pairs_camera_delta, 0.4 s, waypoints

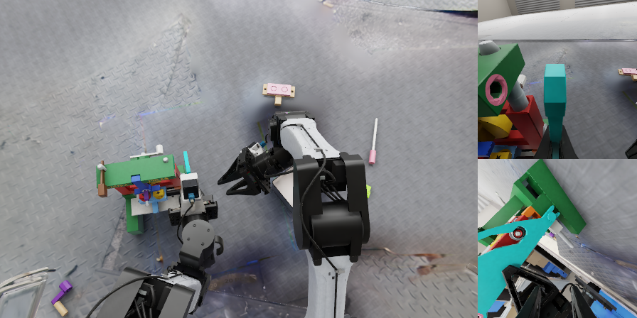R -28 63 766, -82 45 35, 57 72 39, 32. L -113 50 743, -21 -81 54, 98 -13 17, 8. Camera 875, 0 -36 -93

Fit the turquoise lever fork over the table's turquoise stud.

R: position x=+0 y=+0 z=+0 rotation rx=+0.0 ry=-0.1 rz=+0.1 grip=+1 | L: position x=-9 y=+1 z=-1 rotation rx=+0.6 ry=+4.2 rz=-0.5 grip=-8
